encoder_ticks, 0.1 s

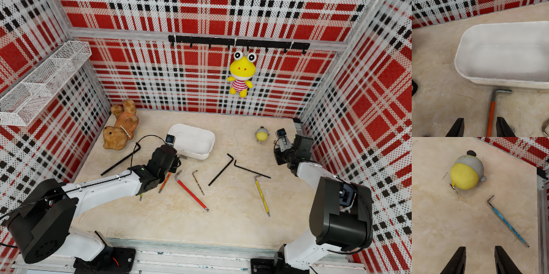R joints -11 98 56 2 -8 -29, 459 -366 104, 76 0 -65, 24 -93 29, 34. L joints -36 88 47 1 -29 -11, 376 136 130, 83 0 -56, -11 -98 -16, 33. Camera -53 -29 802, 63 1 -78, 6 -100 3
1922,3163,2681,2075,1958,1721,34,1643,3054,2582,2062,1717,1924,33

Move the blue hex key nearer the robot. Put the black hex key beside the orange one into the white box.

1898,3239,2827,1895,1914,1607,33,1597,3131,2718,1881,1729,1883,33
